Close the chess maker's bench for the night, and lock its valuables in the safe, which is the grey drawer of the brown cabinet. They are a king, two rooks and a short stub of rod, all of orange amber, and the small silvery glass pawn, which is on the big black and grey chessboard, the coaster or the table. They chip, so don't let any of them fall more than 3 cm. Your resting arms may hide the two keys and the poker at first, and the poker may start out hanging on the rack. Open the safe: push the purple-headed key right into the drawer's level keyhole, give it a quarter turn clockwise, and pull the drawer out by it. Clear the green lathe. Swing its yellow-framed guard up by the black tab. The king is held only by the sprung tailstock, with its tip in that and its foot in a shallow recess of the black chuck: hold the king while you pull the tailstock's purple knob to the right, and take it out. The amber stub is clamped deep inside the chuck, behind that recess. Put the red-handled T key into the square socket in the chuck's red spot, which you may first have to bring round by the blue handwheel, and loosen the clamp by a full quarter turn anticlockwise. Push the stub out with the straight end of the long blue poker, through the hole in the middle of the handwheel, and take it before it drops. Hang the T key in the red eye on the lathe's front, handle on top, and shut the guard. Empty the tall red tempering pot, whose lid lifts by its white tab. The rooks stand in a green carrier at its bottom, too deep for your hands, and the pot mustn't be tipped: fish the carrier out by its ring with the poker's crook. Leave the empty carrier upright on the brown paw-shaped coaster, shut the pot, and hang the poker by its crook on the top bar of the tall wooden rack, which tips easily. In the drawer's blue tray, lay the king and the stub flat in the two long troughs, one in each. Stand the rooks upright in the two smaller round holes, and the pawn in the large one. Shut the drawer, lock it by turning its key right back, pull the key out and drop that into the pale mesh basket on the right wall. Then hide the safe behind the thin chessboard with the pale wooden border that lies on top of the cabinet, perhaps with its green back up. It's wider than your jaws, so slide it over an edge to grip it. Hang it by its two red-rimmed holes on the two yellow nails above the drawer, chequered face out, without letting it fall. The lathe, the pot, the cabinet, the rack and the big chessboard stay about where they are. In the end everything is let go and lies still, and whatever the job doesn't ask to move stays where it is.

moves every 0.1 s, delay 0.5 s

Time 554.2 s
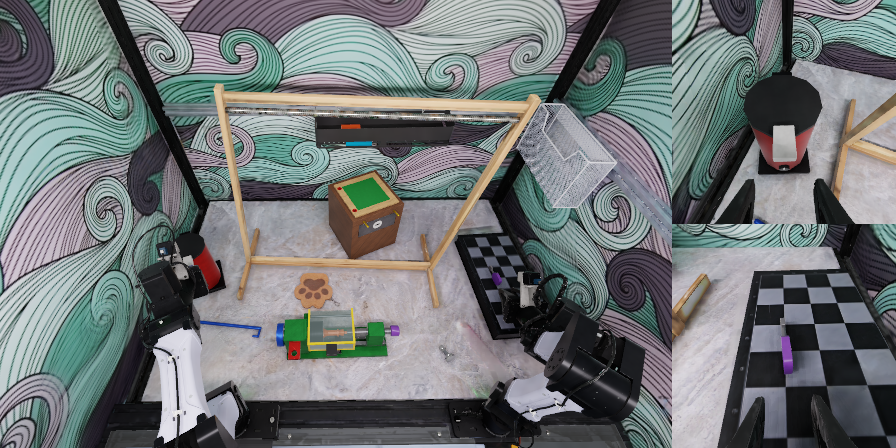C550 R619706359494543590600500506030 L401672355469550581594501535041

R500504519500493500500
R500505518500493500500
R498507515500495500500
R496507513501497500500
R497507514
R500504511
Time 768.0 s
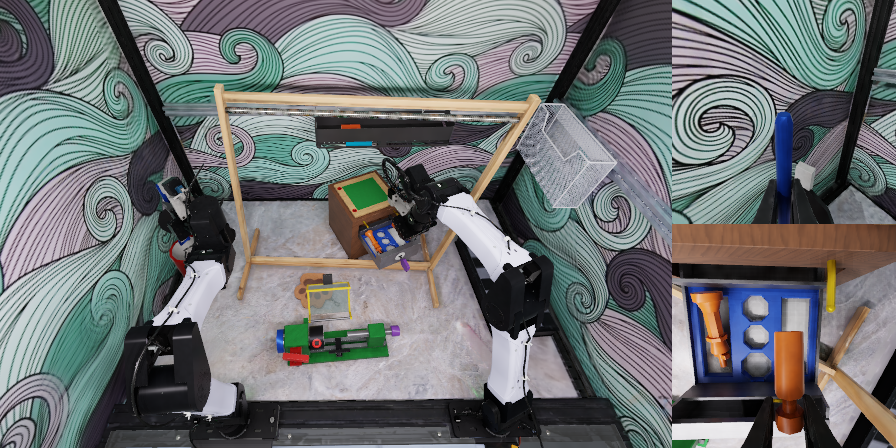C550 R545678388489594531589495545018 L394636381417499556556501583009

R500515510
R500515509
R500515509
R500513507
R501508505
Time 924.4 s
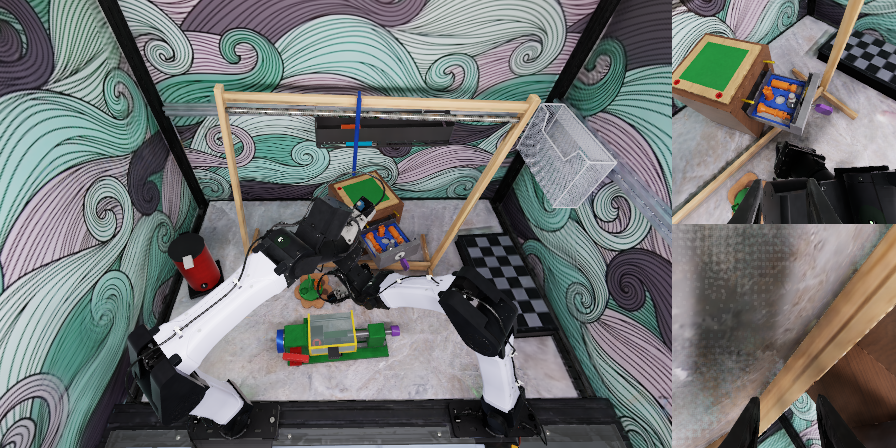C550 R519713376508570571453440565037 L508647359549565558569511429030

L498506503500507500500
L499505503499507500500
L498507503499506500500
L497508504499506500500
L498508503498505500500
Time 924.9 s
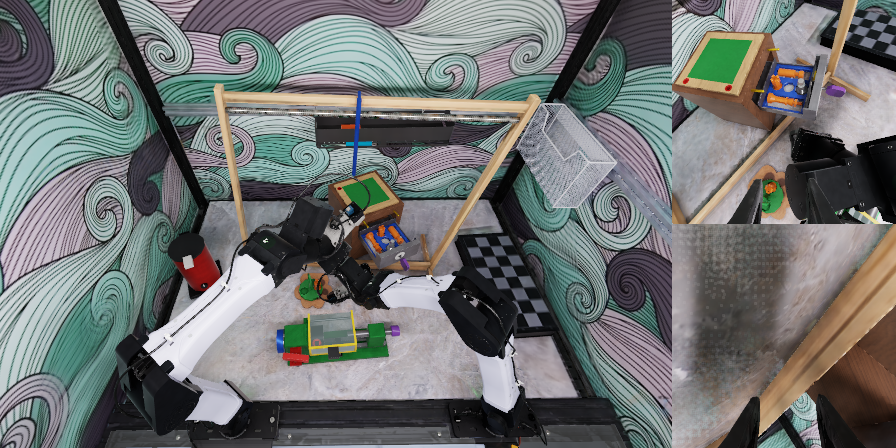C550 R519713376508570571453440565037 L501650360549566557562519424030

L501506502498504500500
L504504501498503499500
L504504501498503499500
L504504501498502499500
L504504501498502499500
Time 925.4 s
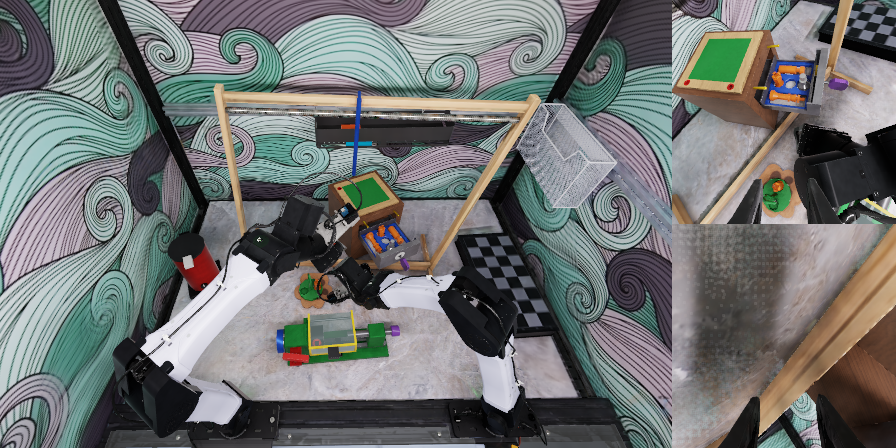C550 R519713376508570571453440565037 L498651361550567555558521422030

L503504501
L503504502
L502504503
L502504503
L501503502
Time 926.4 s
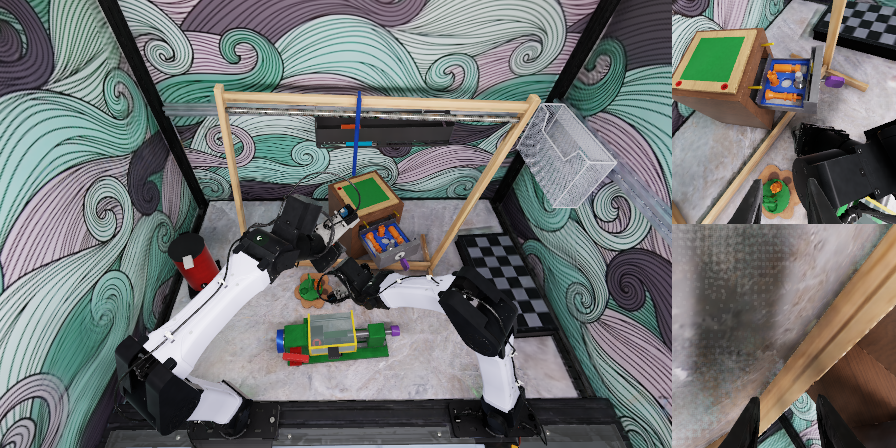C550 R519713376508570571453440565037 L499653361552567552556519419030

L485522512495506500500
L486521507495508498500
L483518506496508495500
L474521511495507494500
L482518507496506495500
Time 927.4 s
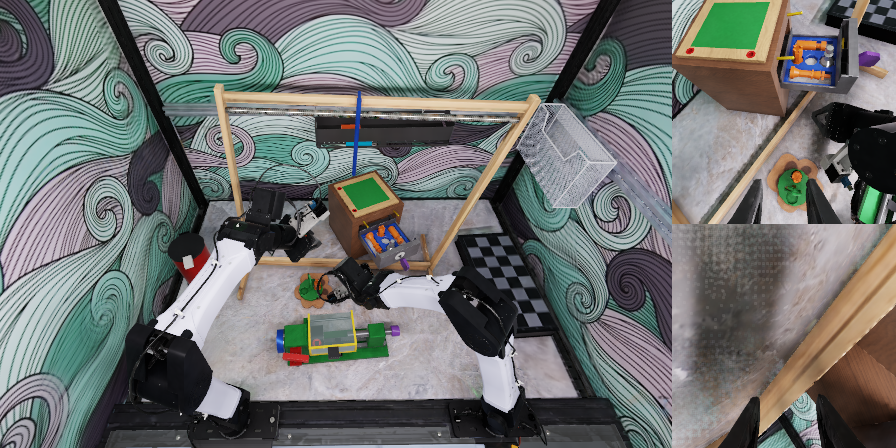C550 R519713376508570571453440565037 L482662373556568547556511418030

L480508498501506488500
L470509500501505486500
L478508500500504490500
R494491500500500503500 L481506497502505488500
R489482499500500506500 L479503495504505487500
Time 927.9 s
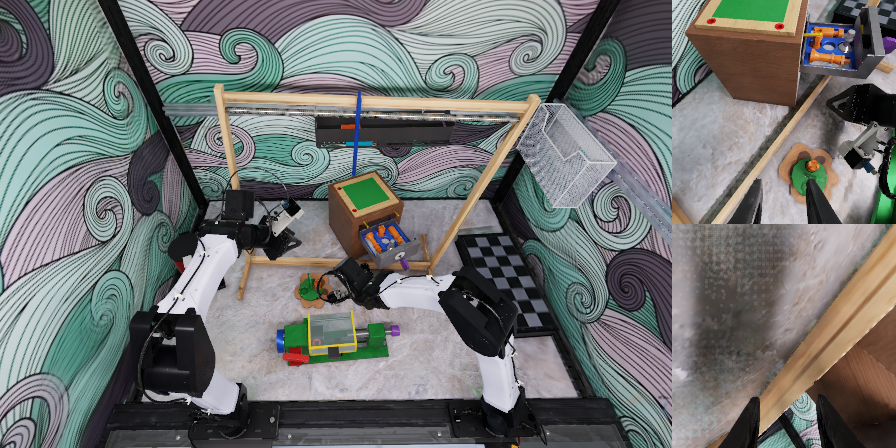C550 R519713376508570571453440565037 L470668377563564544554503416030

R485473499500501510500 L470503495504503484500
R487473501500501509500 L478503495503502488500
R483465497496502513500 L495502493501504491500
R481462492491503515500 L508499492500506494500
R484468491491503513500 L510499493499505495500
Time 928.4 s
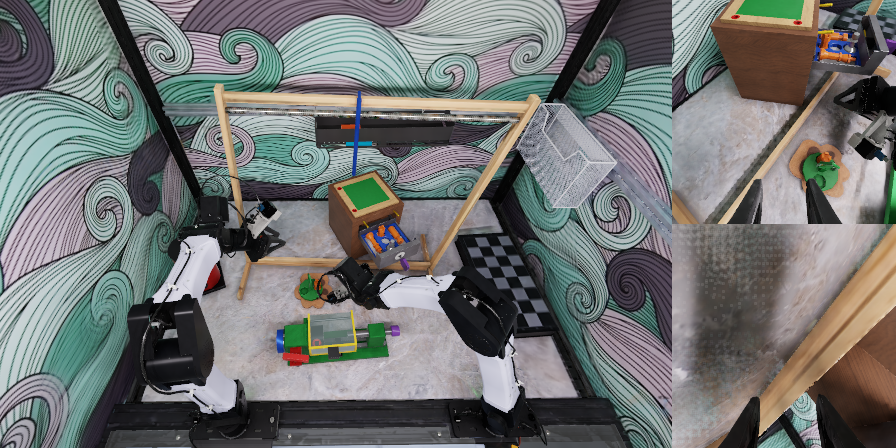C550 R519713376508571570453441565037 L458670379570555545555500416030

R477474493488501514500 L509500494498504496500
R472485494484500515500 L508501494498503497500
R462496499480498516500 L507502494497502497500
R456510501478497516500 L506502495497502498500
R471522498481497510500 L504503496497501499500
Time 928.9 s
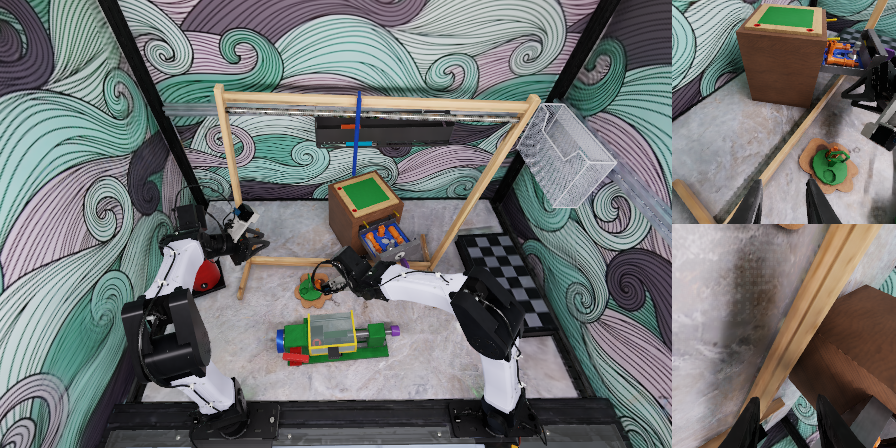C550 R514703377501573568462437568037 L449671380574546549556499417030

R477527493479497508500 L502503497
R475523492478497510500 L500502499
R471517494476498513500
R473518491474498513500
R481521484472499511500
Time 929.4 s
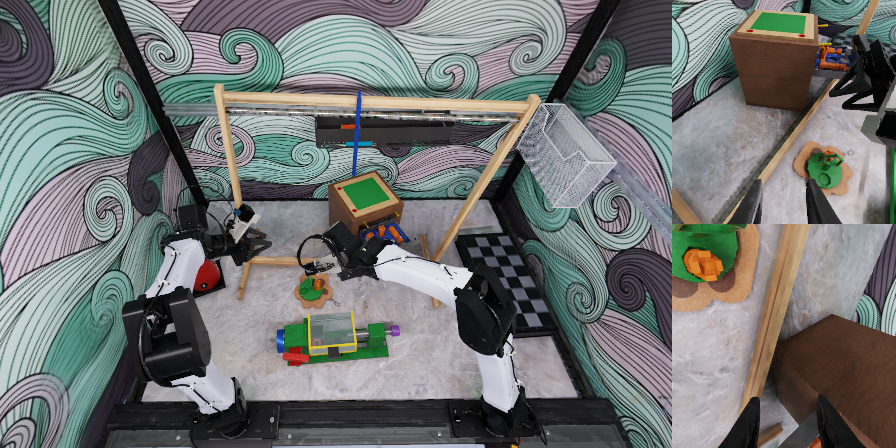C550 R500693379483580557474440576037 L451671379577544547553497415030

R485521479470499509500
R491519480476500506500
R493517479477500505500
R496516479478501504500
R495514481479501504500
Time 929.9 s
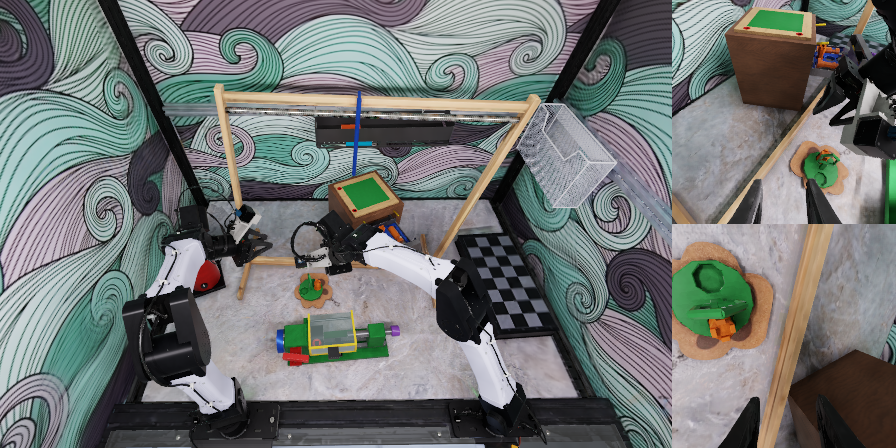C550 R490698379471588537480456587037 L451671378577545546553496415030

R497513482479501504500
R499512481479502503500
R499511481479502503500
R499510482482502502500
R499510485486501502500
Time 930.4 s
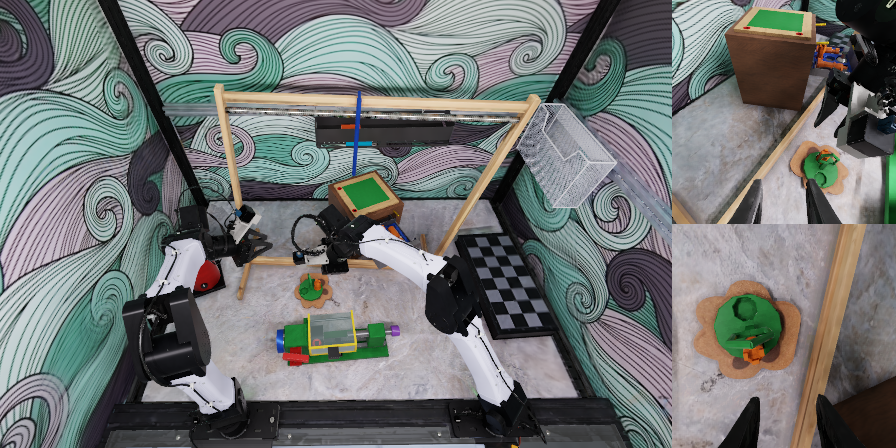C550 R487701375463592516483476596037 L451671378577545546553496415030

R499510488489500501500
R499510491492500501500
R499510493493500500500
R499510494494500500500
R500509496495500500500
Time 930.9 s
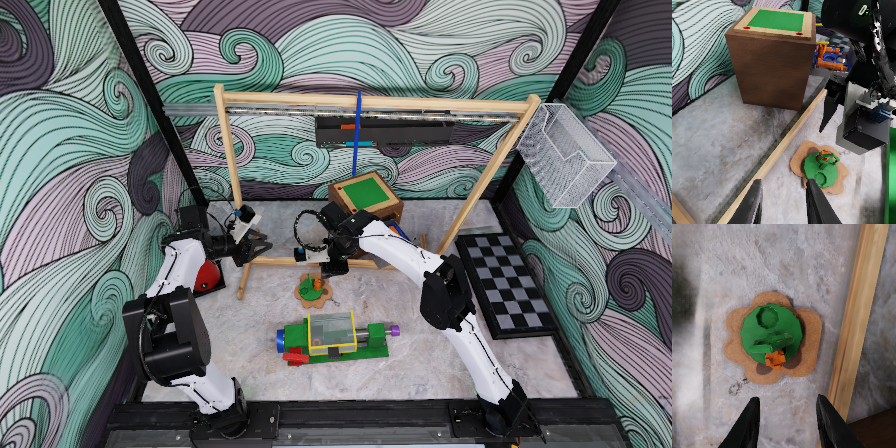C550 R487701371460592502487492599037 L451671378577545546553496415030

R500506497497500500500
hold
hold
hold
R496506501
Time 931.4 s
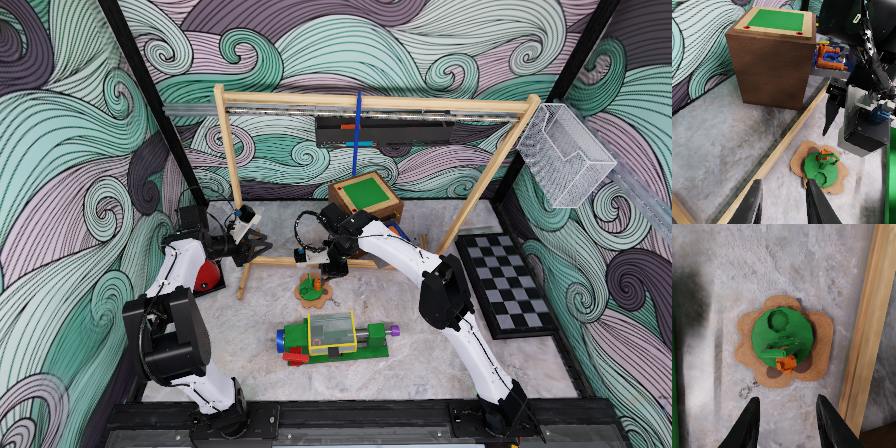C550 R487703369459591496487498599037 L451671378577545546553496415030

R492513501
R493513501
R492515502
R491512502
R490512502
R491511500
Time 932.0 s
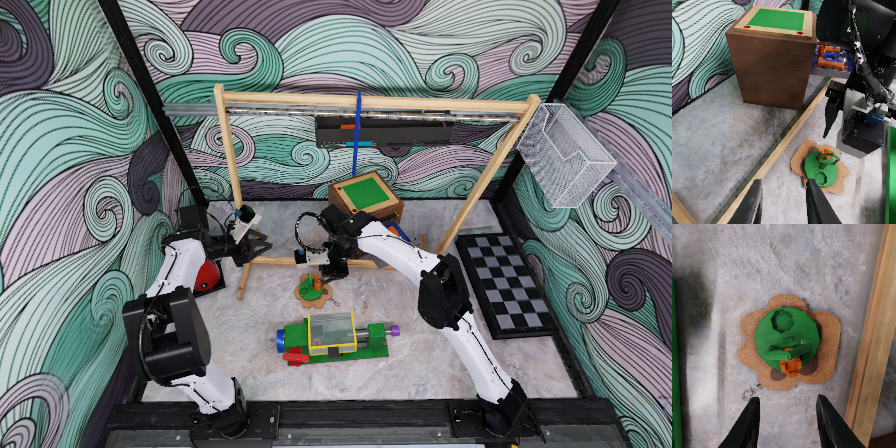C550 R487705369459591494487501599037 L451671378577545546553496415030

R491511499501498500500
R491510498
R490511498
R490509498
R489507499503498501500
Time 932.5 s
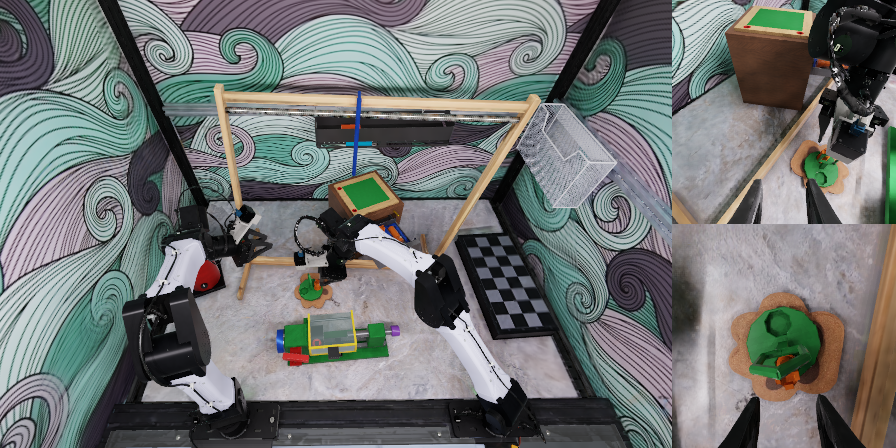C550 R486709370459591494488502599037 L451671378577545546553496415030

R490505500503498501500
R491503500503498501500
R493503500
R494501500
R494501500
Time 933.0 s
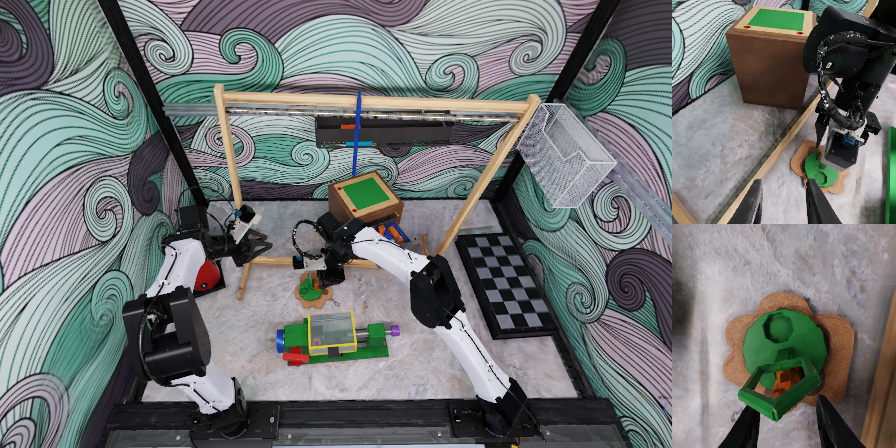C550 R485713369460592493488503599037 L451671378577545546553496415030

R494500500
R495501500
R497501500501499500495
R499501501501500500495
R501501502501500500492
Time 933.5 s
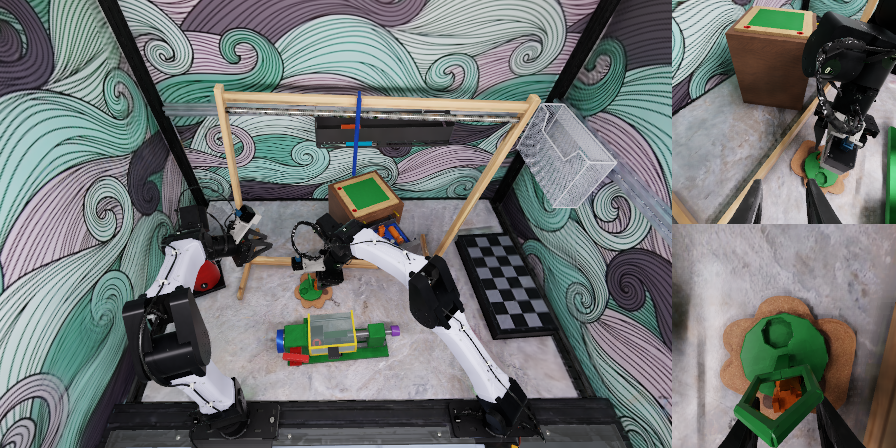C550 R484714369460591493487502599037 L451671378577545546553496415030

R501500502501501500492
R502501501500501499492
R503501500500501499492
R503501500500500499492
R503501499499500499492
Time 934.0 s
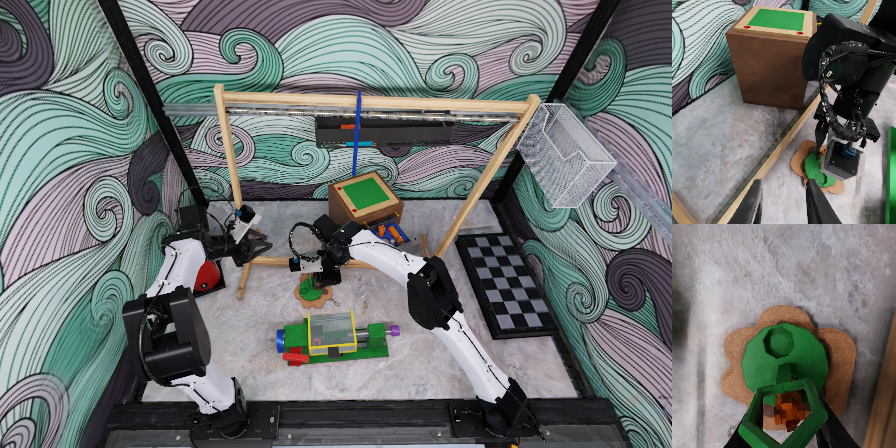C550 R482714369459591494486501599031 L451671378577545546553496415030

R503501499499500499492
R503501499499500499495
R502501499500500499495
R502500500500500499506
R502501500
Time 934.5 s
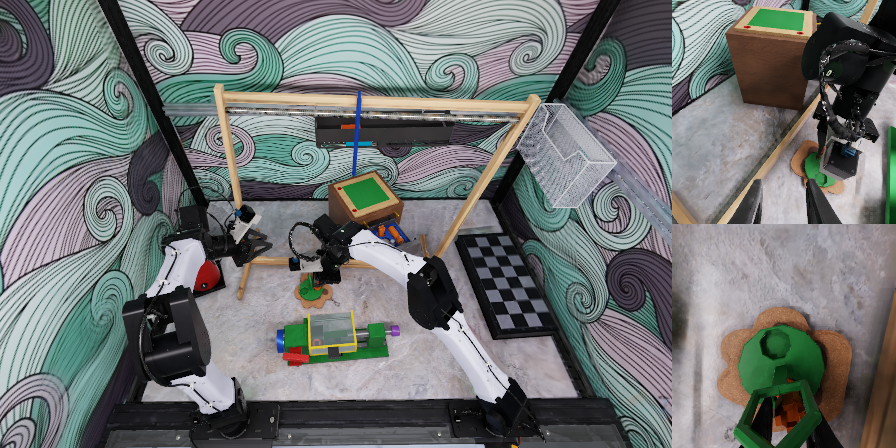C550 R481714369459591494486500599020 L451671378577545546553496415030

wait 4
R502492500
R502484500
R502484500
R499485501
R504474501
R509459501500500502500
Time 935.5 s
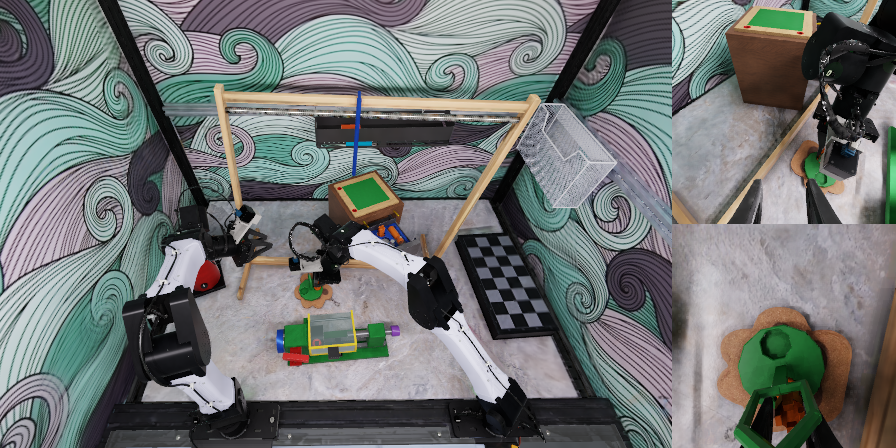C550 R481714369459591494486500599019 L451671378577545546553496415030

R523448492497504500500
R536442483495507498500
R550439474494510497500
R554438470495512497500
R551435477499513500500
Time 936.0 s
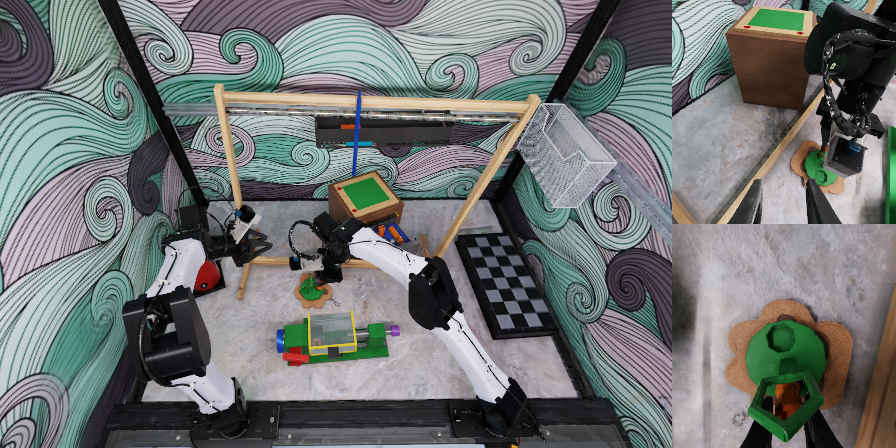C550 R484711368462592493486501599019 L451671378577545546553496415030

R546433486504514503500
R544434500509515505500
R544435509512515505500
R538446521513515505500
R532458527512514504500
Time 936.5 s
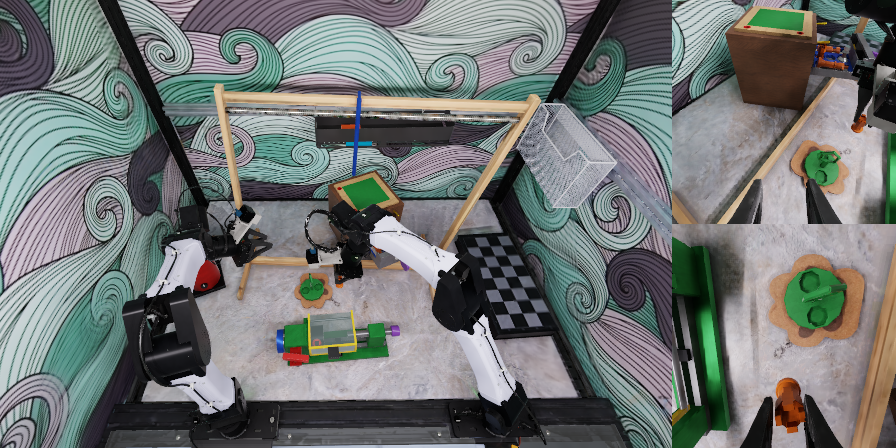C550 R502692360468594491496508600019 L451671378577545546553496415030

R526467530511513503500
R516473523509510503500
R516472526509513504500
R518473530508516505500
R517473530508516505500
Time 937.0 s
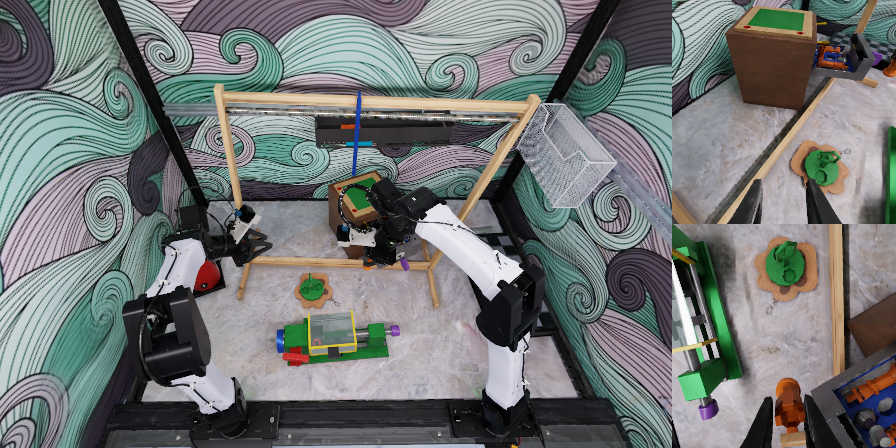C550 R518673363464593508512497599019 L451671378577545546553496415030

R517479532505520506500
R516488531502523506500
R513495531499527506500
R511499531497528506500
R507498530498529507500
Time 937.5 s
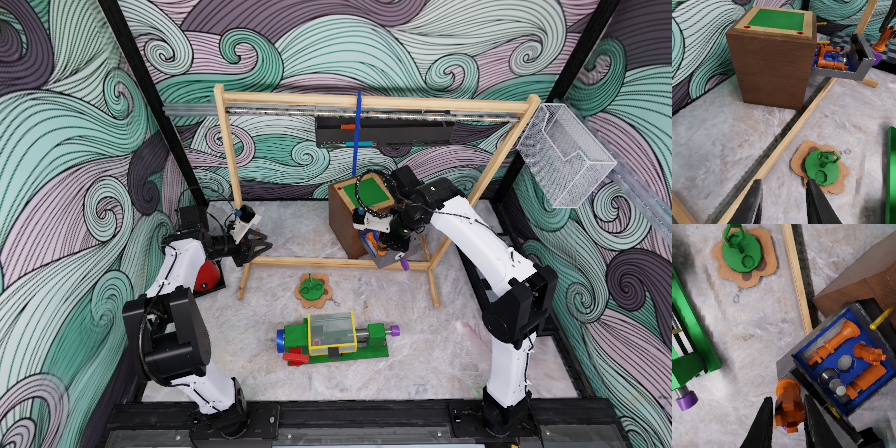C550 R528668372468593519528490596019 L451671378577545546553496415030

R506497526498530507500
R502495523498530508500
R498494523499531508500
R497501521499528508500
R497510518499525508500
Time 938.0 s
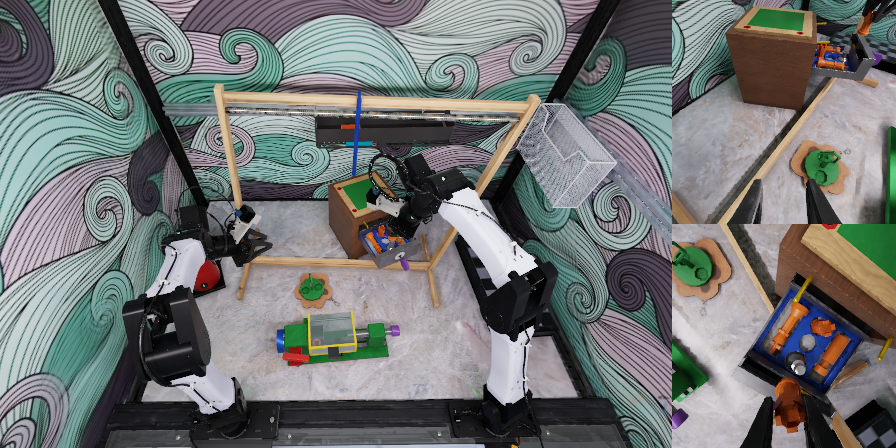C550 R535667383473592527554491584019 L451671378577545546553496415030

R498517514501518506500
R496520513502512505500
R495513512505507505500
R495501509506504505500
R496498507506503504500
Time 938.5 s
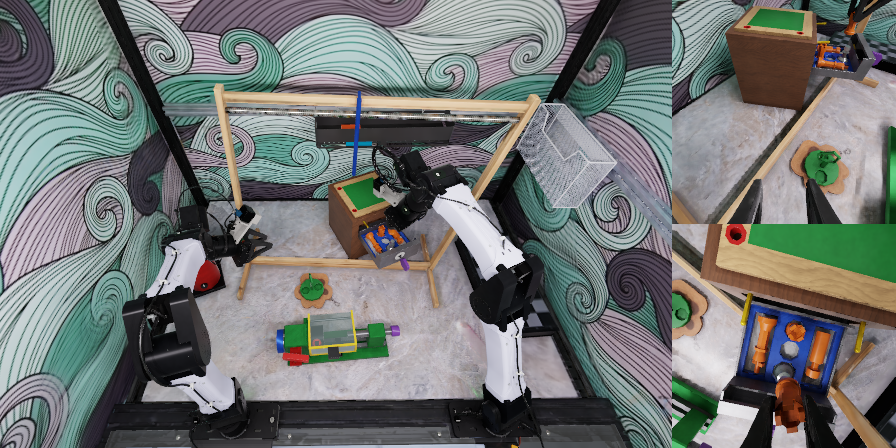C550 R536669389478593531579498562019 L451671378577545546553496415030

R494490508507502505500
R495489506507502505500
R495489504506501505500
R495490503505501505500
R495492503505501504500
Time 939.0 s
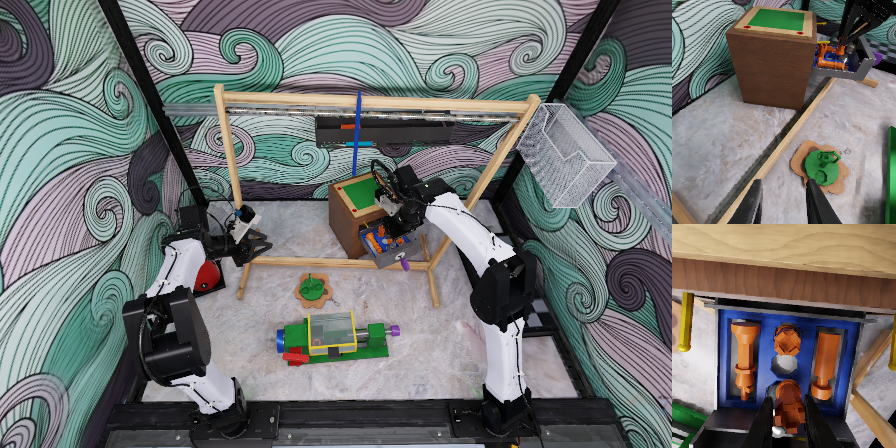C550 R537682391482594529585500552019 L451671378577545546553496415030

R495494503504501504500
R495495503504501504500
R495494503503501504500
R495494503503501504500
R495494503502501503500
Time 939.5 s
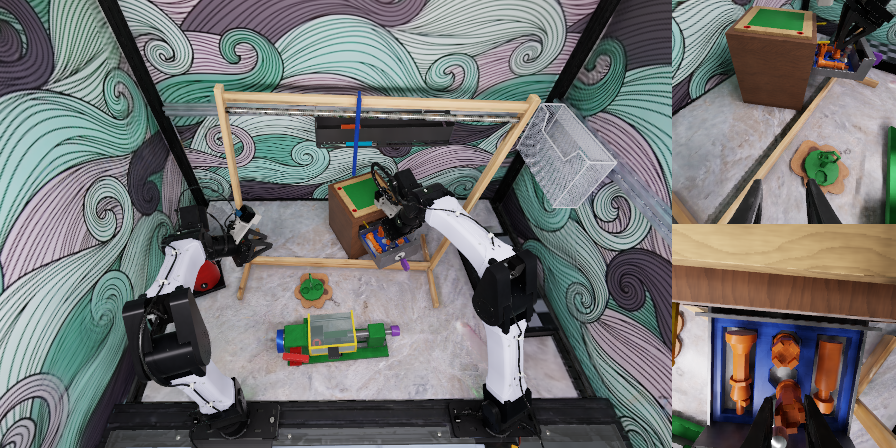C550 R536684392481593532586500551019 L451671378577545546553496415030

R495494503502501503500
R495494503502501503500
R496494503502500503500
R496495503502500503500
R497495503502500502500
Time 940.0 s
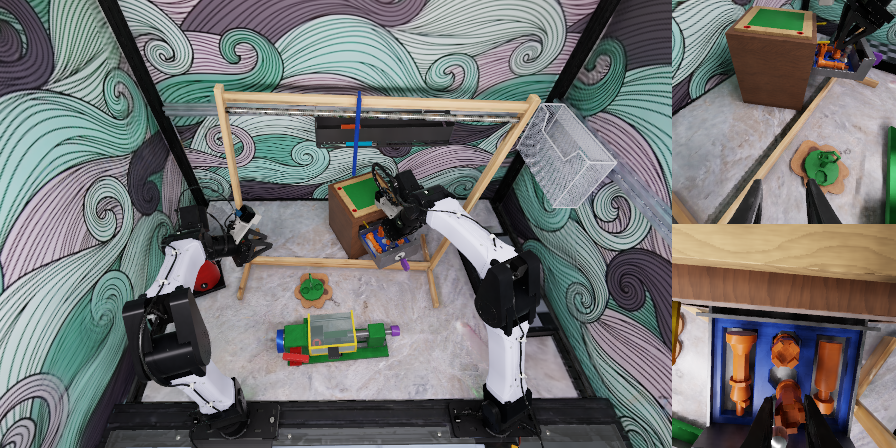C550 R536684392480592533586500551019 L451671378577545546553496415030

R497495502
R498495501
R498496500
R498496500
R499496500
R499496500
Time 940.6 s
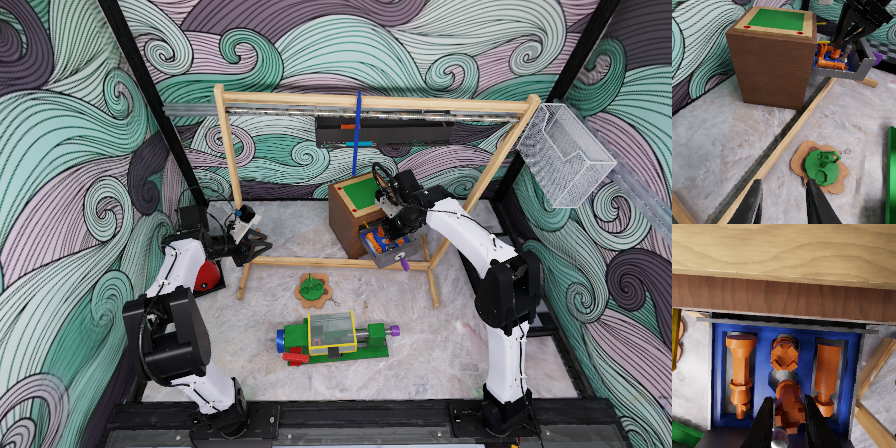C550 R536684392480592534587500550019 L451671378577545546553496415030

R500496500
R500497500
R500497500
R500497500
R500497500
R500497500
R500497500
R500498500
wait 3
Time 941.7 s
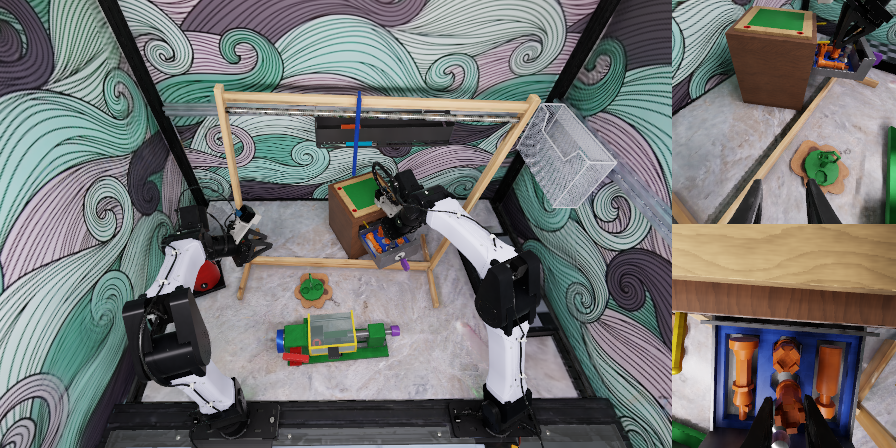C550 R536684393479591534586501550019 L451671378577545546553496415030

R497499501
R494499503
R494499503
R496504501
R499511499497501498500
R501514498496501498500
R501514499496501498500
R501514499496501498500
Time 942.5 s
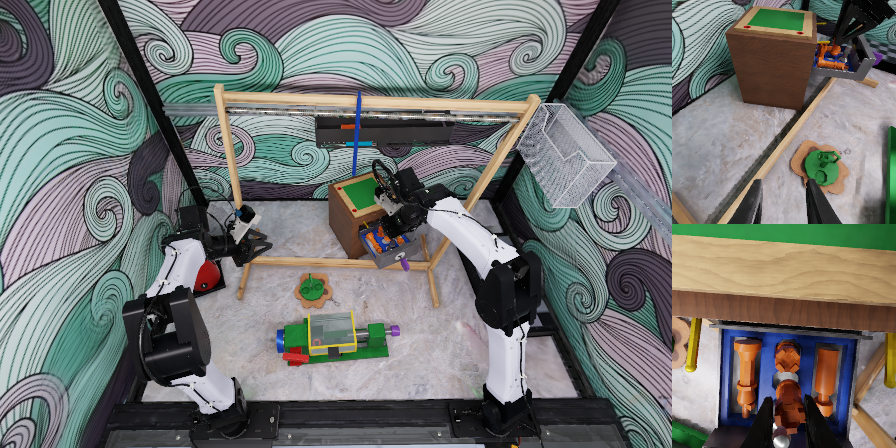C550 R535681393478590537586501551019 L451671378577545546553496415030

R501513499497501498500
R500512500497500498500
R500510500
R501507500
R501502501
R500498501
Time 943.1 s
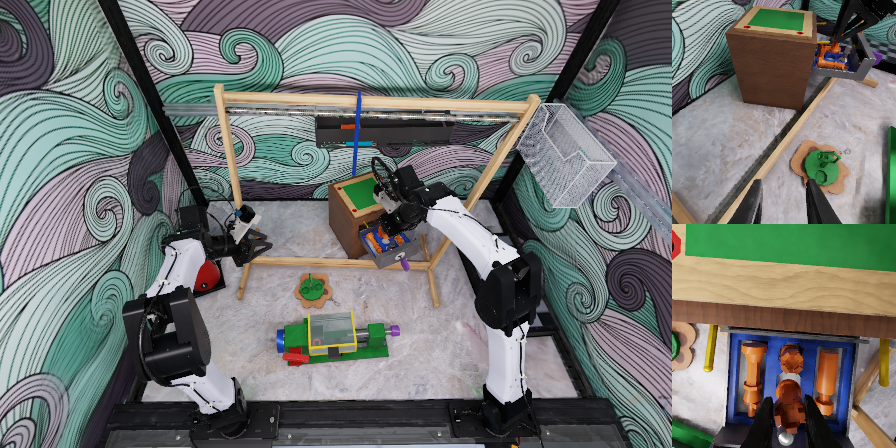C550 R534680393477590537586501551019 L451671378577545546553496415030

R500498501
R500498501
hold
hold
hold
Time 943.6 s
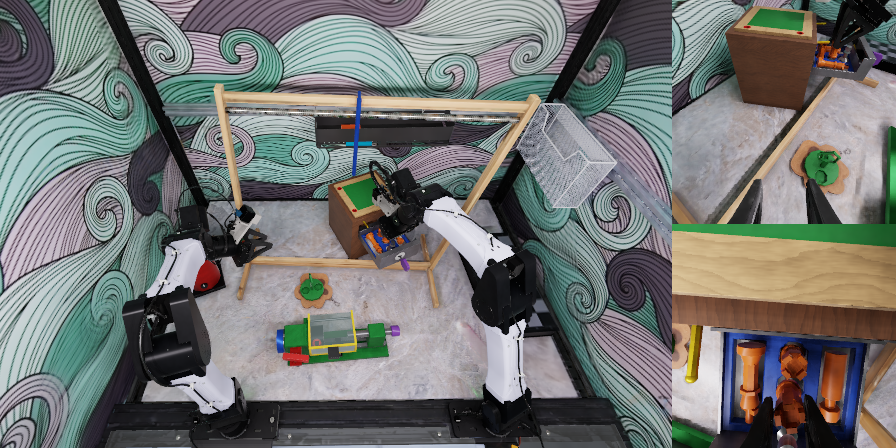C550 R534683393478591534586501551019 L451671378577545546553496415030

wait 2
R501500500
R502502501
R501504501
R501507501
R502510501
R502513500
R502510500
R502505501
R502502501
R502503500
R502503500
R502503500
R502501500
hold
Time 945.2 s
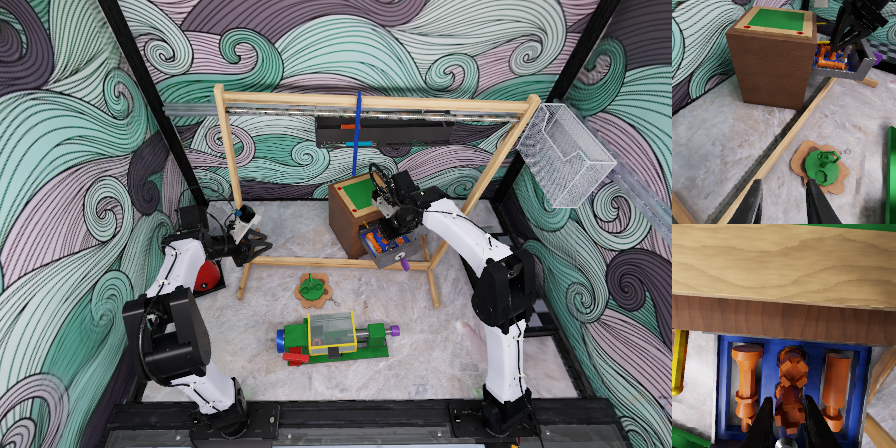C550 R534685394479591534586501551019 L451671378577545546553496415030

hold
R501499498
R501499498
R501499498
R501499498
R501499498
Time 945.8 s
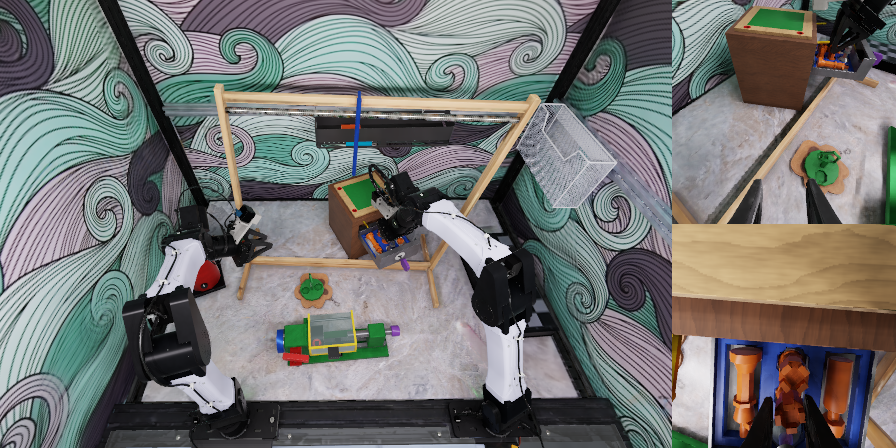C550 R534686394479591535586501551019 L451671378577545546553496415030

R501499498500500500514
R501499498500500500510
R500498499500500500505
R499496501
R499495501
